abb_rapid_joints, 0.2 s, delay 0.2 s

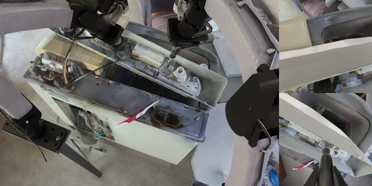R joints 36 121 122 -79 -4 9, 358 -35 186, 12 18 -98, 46 -88 -11, 24. L joints -20 92 61 -28 -2 -5, 377 186 113, 50 -13 -86, -25 -97 0, 0. Camera -76 -77 705, 42 16 -89, 36 -93 0
T_ROB_R: MoveAbsJ [35.7,120.8,122.2,-79.0,-3.9,9.2], vmax, fine, tool0;
T_ROB_R: g_MoveTo 23.8;
T_ROB_L: MoveAbsJ [-19.6,91.8,61.2,-27.6,-1.8,-5.1], vmax, fine, tool0;
T_ROB_L: g_MoveTo 0.0;

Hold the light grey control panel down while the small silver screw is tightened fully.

T_ROB_R: MoveAbsJ [35.8,120.3,121.7,-77.2,-3.9,9.3], vmax, fine, tool0;
T_ROB_R: g_MoveTo 21.9;
T_ROB_L: MoveAbsJ [-19.8,92.8,61.1,-28.9,-2.6,-5.4], vmax, fine, tool0;
